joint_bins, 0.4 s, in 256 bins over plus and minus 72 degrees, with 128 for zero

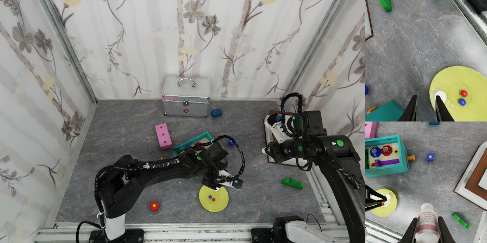R joints 5 61 75 -71 -8 -14, 241 -259 264, 49 19 -85, 36 -93 0, 28. L joints -59 105 74 -26 18 57, 191 -107 104, -1 -58 -82, -84 45 -31, 25. Camera -127 59 881, 63 -1 -78, -1 -100 0

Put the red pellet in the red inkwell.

128 128 128 128 128 128 0 115 149 159 86 108 140 63
